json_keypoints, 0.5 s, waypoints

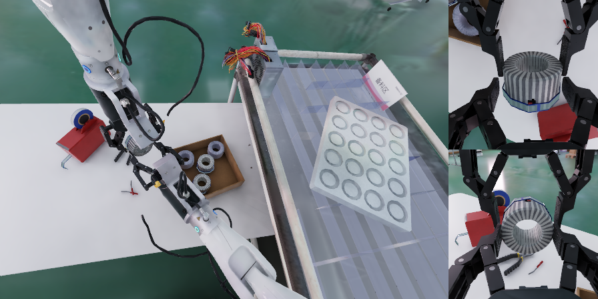R 428 126 200, 78 61 -13, 61 -79 -1, 62. L 447 140 196, 0 0 -100, -61 79 0, 76. Camera 147 -4 717, 46 -18 -87, -9 -98 15
{"right": {"points": [333.8, 52.5, 215.2, 402.8, 157.8, 200.5, 452.9, 93.2, 199.9]}, "left": {"points": [447.3, 139.6, 316.0, 417.9, 177.5, 196.0, 476.8, 101.6, 196.0]}}

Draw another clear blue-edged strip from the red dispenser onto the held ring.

{"right": {"points": [332.6, 51.5, 212.8, 406.6, 150.1, 197.0, 446.5, 98.7, 196.6]}, "left": {"points": [454.2, 156.1, 371.1, 421.7, 190.2, 250.4, 488.1, 118.5, 251.8]}}
